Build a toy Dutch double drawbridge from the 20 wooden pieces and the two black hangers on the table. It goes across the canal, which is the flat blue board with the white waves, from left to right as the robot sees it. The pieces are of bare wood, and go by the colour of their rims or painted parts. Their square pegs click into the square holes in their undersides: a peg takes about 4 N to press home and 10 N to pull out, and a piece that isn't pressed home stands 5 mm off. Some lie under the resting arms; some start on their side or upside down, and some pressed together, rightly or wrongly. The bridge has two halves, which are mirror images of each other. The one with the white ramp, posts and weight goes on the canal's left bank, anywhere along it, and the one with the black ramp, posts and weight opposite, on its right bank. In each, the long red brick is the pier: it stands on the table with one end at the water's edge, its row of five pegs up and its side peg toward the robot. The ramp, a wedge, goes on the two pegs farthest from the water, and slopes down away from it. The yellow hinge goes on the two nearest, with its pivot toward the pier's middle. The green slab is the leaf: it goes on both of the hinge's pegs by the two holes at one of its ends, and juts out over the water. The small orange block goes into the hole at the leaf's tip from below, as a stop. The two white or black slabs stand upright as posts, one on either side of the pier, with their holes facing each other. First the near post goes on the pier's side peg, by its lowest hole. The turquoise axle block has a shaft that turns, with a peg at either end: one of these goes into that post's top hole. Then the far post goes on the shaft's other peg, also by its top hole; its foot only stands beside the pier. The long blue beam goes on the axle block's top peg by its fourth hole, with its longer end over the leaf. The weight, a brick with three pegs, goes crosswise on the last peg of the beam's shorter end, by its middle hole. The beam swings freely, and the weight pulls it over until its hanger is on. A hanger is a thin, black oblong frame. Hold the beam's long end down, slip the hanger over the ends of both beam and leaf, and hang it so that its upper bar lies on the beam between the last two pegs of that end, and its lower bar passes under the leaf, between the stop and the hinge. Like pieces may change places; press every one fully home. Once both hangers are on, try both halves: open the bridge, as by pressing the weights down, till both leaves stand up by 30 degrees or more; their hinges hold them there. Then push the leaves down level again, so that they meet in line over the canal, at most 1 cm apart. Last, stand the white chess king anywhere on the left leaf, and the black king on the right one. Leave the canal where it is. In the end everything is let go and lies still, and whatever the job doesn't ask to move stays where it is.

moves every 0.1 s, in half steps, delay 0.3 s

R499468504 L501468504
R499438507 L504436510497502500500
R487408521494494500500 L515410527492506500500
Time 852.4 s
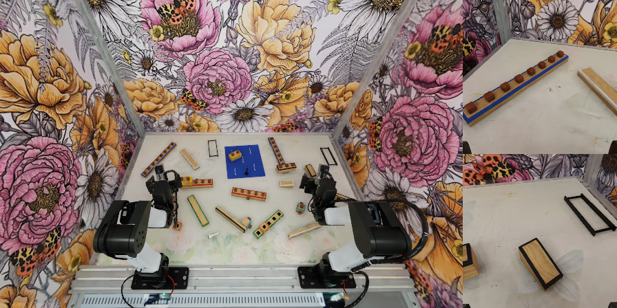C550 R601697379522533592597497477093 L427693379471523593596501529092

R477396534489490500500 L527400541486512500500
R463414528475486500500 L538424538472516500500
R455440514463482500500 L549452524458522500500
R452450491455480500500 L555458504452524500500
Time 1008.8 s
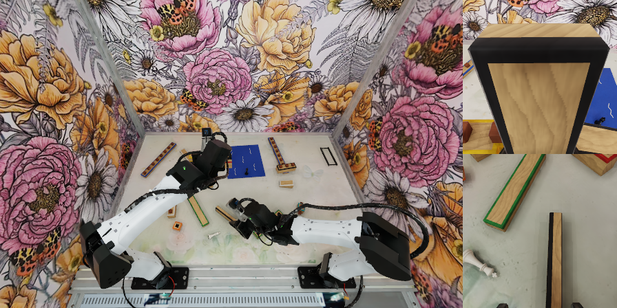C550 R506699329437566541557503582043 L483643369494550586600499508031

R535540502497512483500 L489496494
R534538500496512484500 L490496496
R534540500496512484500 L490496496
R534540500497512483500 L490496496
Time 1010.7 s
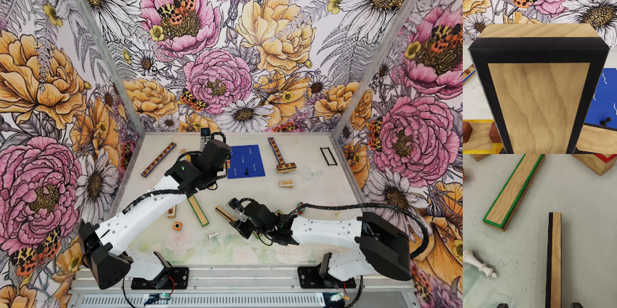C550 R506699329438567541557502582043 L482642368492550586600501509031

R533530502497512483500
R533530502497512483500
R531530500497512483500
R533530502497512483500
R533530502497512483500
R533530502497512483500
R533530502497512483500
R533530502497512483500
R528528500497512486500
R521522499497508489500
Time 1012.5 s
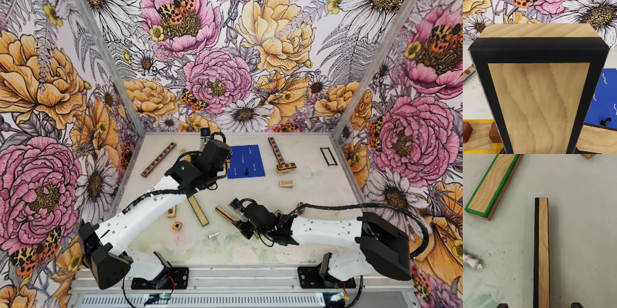C550 R509701329444571544561500579043 L482642368492550586600501509031

R504508499
R506508500
R504508499
R494522508
R486534514
R480536517
R477526520
R474512523503500506500
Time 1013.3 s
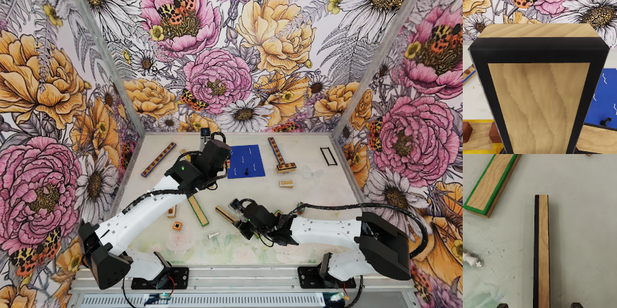C550 R509704329446572543561499579043 L482642368492550586600501509031

R473506521504500507500
R477508520504500507500
R483506517
R486506517
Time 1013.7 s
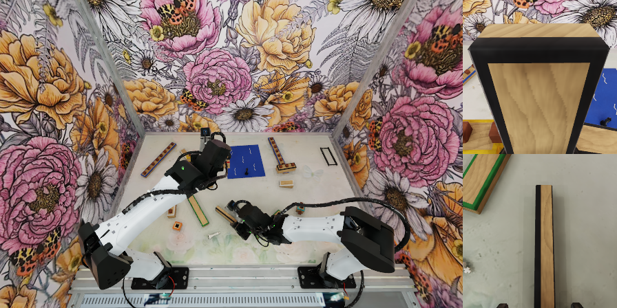C550 R506709331447573542561499579043 L482642368492550586600501509031

R486506517
R484510518
R486510517
R490506516
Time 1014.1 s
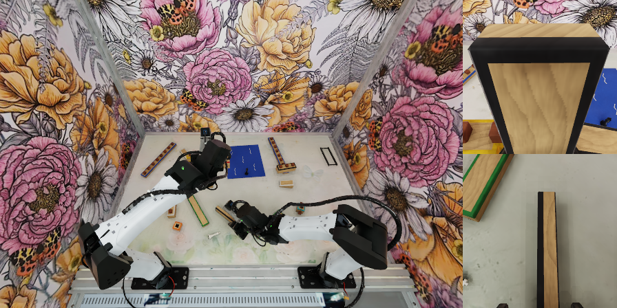C550 R504710332446572543561499579043 L482642368492550586600501509031

R493502513
R494498511
R496500510
R497502508
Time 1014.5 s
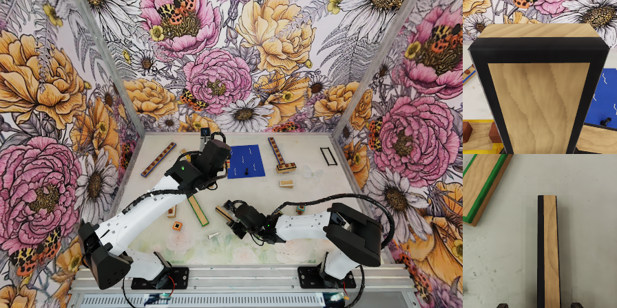C550 R503711333446572543562499579043 L482642368492550586600501509031

R497502508
R497502508
R497502508
R497502508
R497502508
R499502507
R499502504
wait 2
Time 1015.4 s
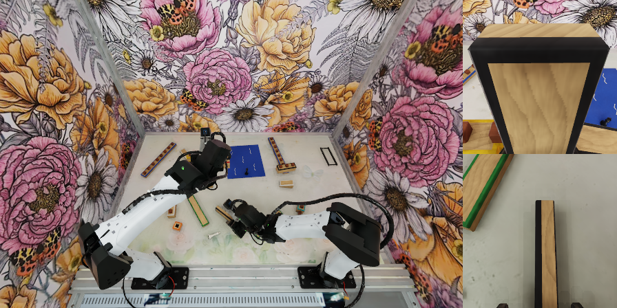C550 R503711334445572544562499579043 L482642368492550586600501509031

hold
R500502500499500499460
R500500500499500499460
R500500500499500499481
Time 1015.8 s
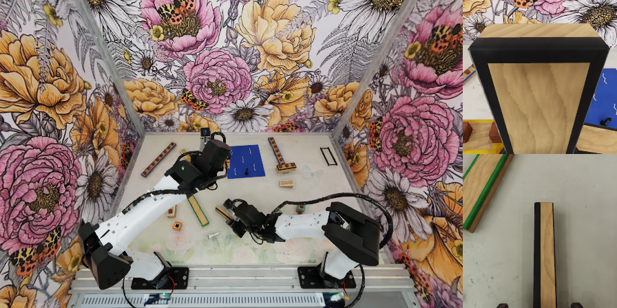C550 R503711334445571544562499579043 L482642368492550586600501509031

R503502500500500497486
R503502500500500497486
R504502499500500497486
hold
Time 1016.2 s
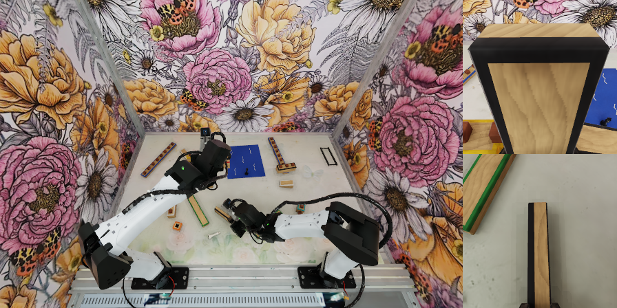C550 R502711334445571543561499579016 L482642368492550586600501509031

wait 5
R501482501 L494514506490510510490
R499462501500500500490 L487530510480518523490
R499440507511492489490 L477552511465536538490
R500422511524482479490 L469572511452550548490
R501424516537470461490 L470588504442566552490
R510442516545462446490 L477600494436578552490
R518464513547456434490 L484602482433588544490
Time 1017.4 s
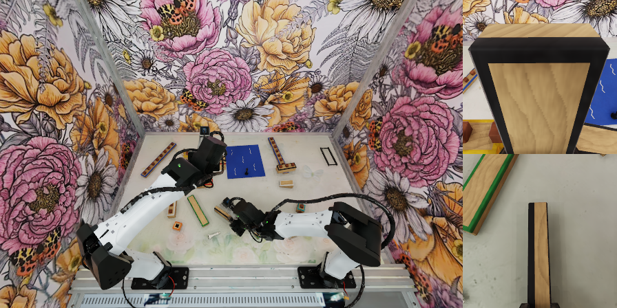C550 R501706335447572544559494581015 L476644370492557582599513501031

R524476507547452425490 L489600472432596537490
R524478507545448421490 L500592460436602524490
R525482509544448420490 L510588451439606513490
R527488507541448417490 L524582439443610497490
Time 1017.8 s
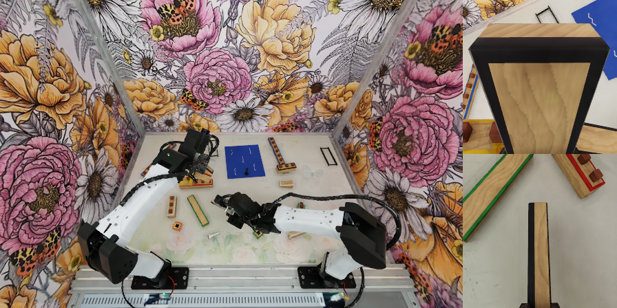C550 R501696339455574551537464585016 L468656371499577564589530465031

R528488506538448414490 L533576434446612486490
R528484506537446412490 L547564431452610472490
R528480506537446412490 L555554428456608459490
R533478504534446412490 L567540425462604445490
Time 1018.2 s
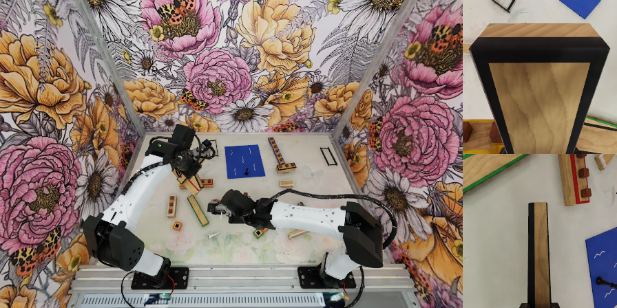C550 R502691341468576557498439579015 L466666366516591538562521424031

R533476504531448410490 L572528422466600432490
R530472504530448408490 L578510428473592419490
R530468504529448407490 L582494432479582408490
R533470502526450407490 L584476445486568398490
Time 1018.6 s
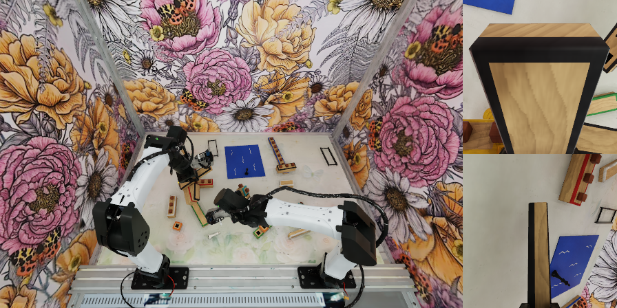C550 R503685343480575563455435562015 L470674360540591509521500402031

R533470502523450407490 L585462455492554392490
R524476501519460419490 L585460461492534409490
R514480503516468434490 L586464462489518426490
R514492500510480453490 L567468465483508446490
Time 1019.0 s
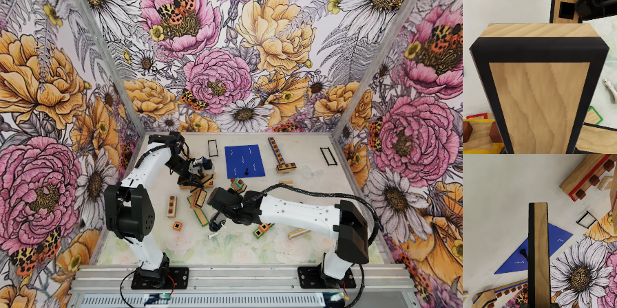C550 R504679344490572569421452539015 L478676356567573486483497402031

R517500497507490467490 L548474469482502459490
R518504496504496476490 L531474477480498466490
R516504496504498482490 L523478477479498470490
R513504496504498484490 L520478475479498473490
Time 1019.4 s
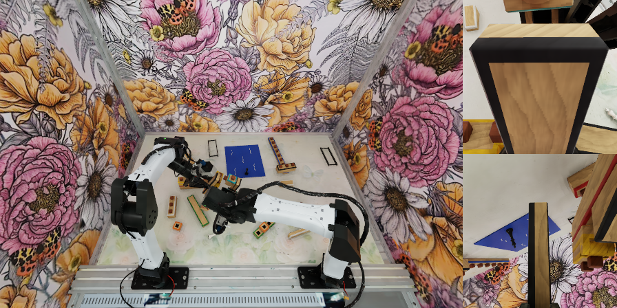C550 R503676345496570572409468526015 L486675354578560481473505404031

R513504496506500486490 L520480475477496474490
R513504496504500487490 L520480475477496474490
R513504496504500487490 L518480476475496474490
R513506496504500487490 L517478475475496474490
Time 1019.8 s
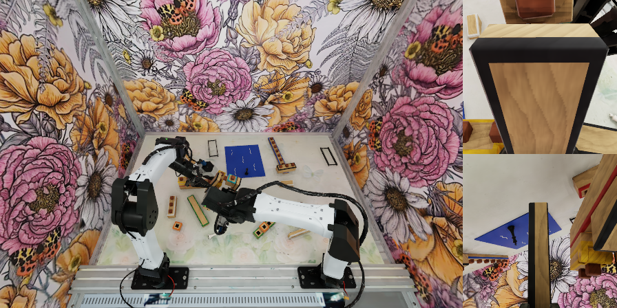C550 R504676345497570572408470525015 L486674355579559481472506404031

R513506496504500487490 L517478475475496474490
R513506496504500487490 L518478473475496474490
R513506496504500487490 L518478473475496474490
R513506496504500487490 L518478473475496474490
R511506494503500489490 L518478473475496474490
R508506497501500490490 L518478473475496474490
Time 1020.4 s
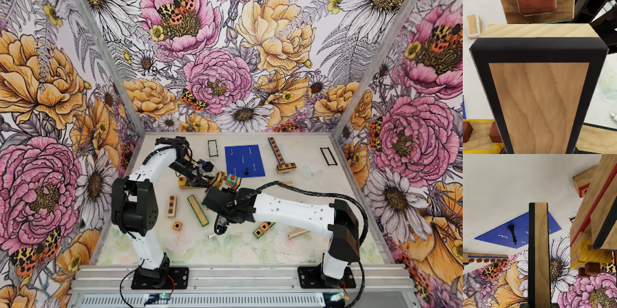C550 R504675345498569572408471525015 L486674355579559482472507404031

R507506499500500494490 L517478475476496476490
R506504500 L516478482482498479490
R503502500 L514480489486498483490
R503502500 L513482493489498483490
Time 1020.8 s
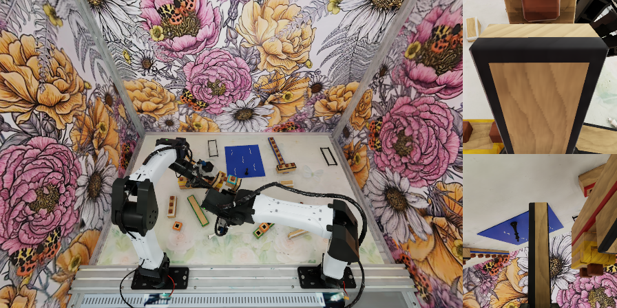C550 R505676344500568573407474524016 L487674353581556479473503404031

R503502500 L511484494490498484490
R503502500 L511484494490498484490
R503502500 L511484494490496484490
R503502500 L513484496489496486490
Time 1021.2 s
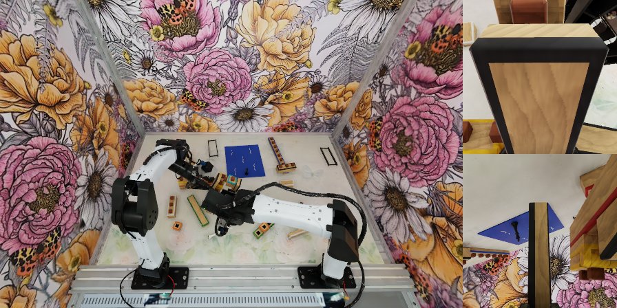C550 R505676344500568573407474524016 L487674352581554478473502404031

L511486497490496487490
L511484497492496486490
L511484497492496486490
L513486496490496490490
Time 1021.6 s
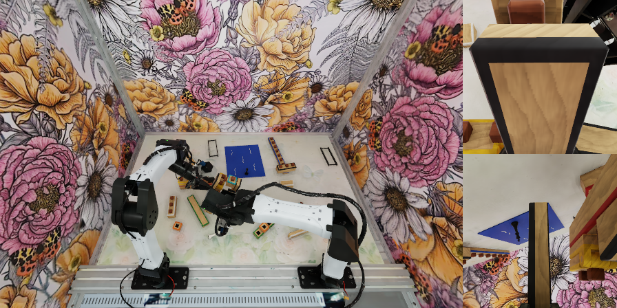C550 R505676344500568573406475524016 L487674352582554478473502404031

L516490496490496493490
L520484494487496490490
L521480496484494487490
L520480494487494487490
L517480497487494487490
L516480499490496487490
L516480499492496486490
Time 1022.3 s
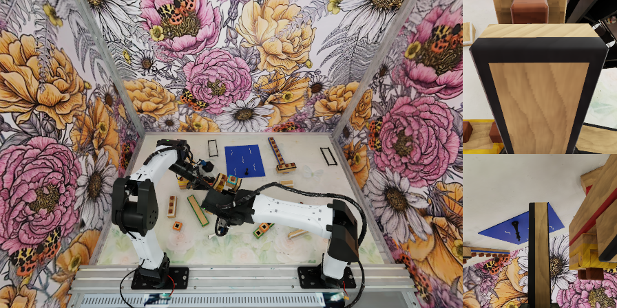C550 R505676344500568573406475524016 L488674351581554477474499403031

L516480499492496486490
L516480499492496486490
L516482499492496486490
L516482499492496486490
L516482499493496487490
L516480499494496486490
L516482499494496486490
L514482497494498486490
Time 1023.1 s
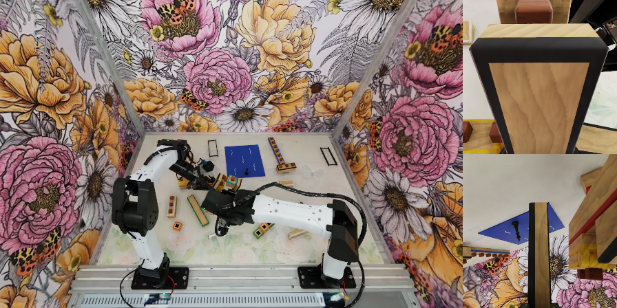C550 R505676344501568573406475524016 L488674351581553477475497403031

L514480497494498486490
L514480497494498486490
L514480497494498486490
L514480497494498486490
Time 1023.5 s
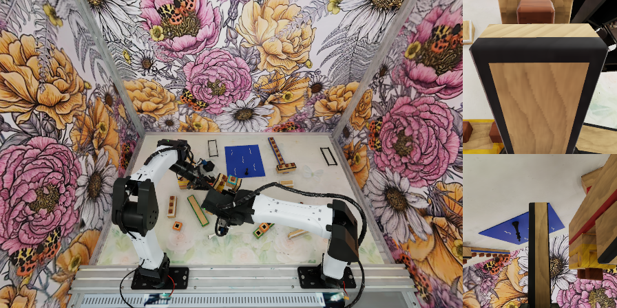C550 R505676344501568573406475524016 L488674351581553477475497403031

L514480497494498486490
L514480497494498486490
L514480497494498486490
L513482499493498487490
L510486499493498490490
L507490499494498494490
L504494499496498496490
L503496500
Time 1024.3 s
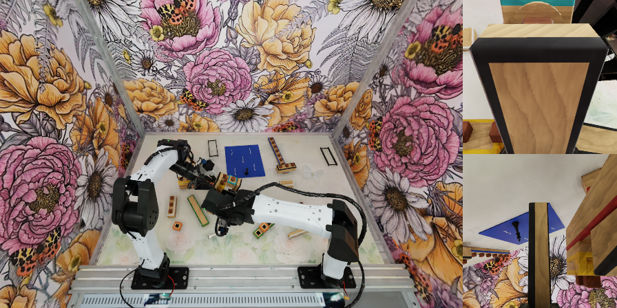C550 R505676344501568573406475524016 L490672351584550477475497403031

L503496500
hold
hold
L504500499
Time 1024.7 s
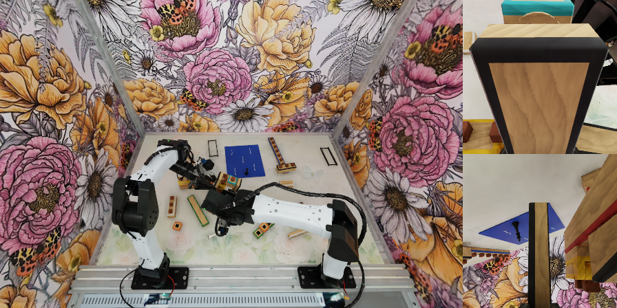C550 R505676344501568573406475524016 L490672351584549477475497403031

L507502499497502497490
L508504497496502496490
L510504499496502496490
L506504500496502496490
L504506501
L503506503
L501506501
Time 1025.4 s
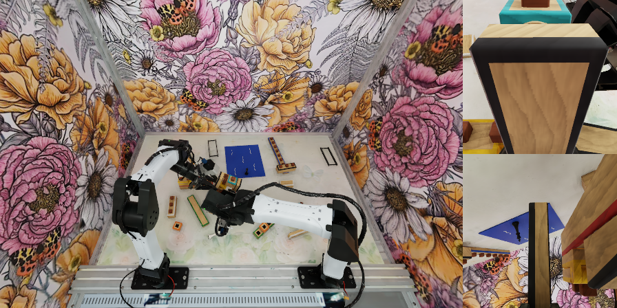C550 R505676344501568573406475524016 L491671351585547476475497403031

L501504501
L501504501
L501504501
L501504501
L501504501
L501504501
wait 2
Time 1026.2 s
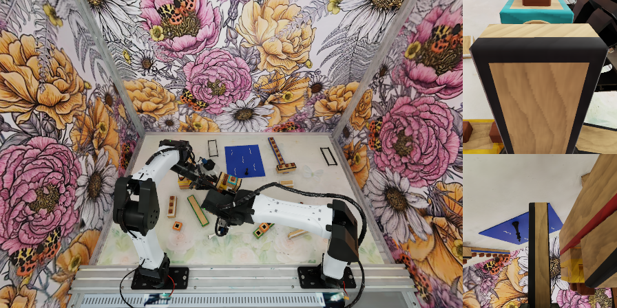C550 R505676344501568573406475524016 L491672351585547475474496403031

hold
hold
hold
L501498501
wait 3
L504498501
L507500499
L508500500501502501490
L508502500
L507502501
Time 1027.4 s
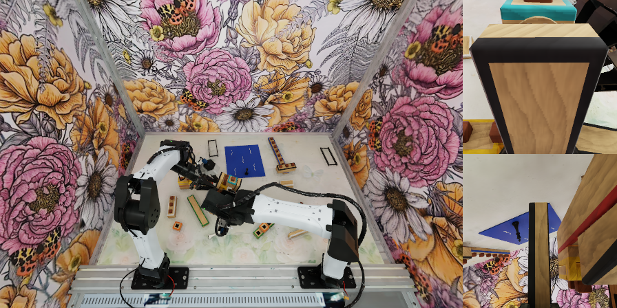C550 R505676344501568573406475524016 L492672351585546474473496404031

L504502504
L504502504
L504502504
L504502504
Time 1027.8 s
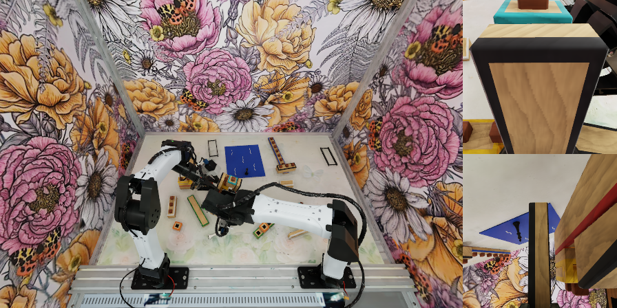C550 R505676344501568573406475525016 L493672350585546474473495404031

L504502504
L503502503
L503502503
hold
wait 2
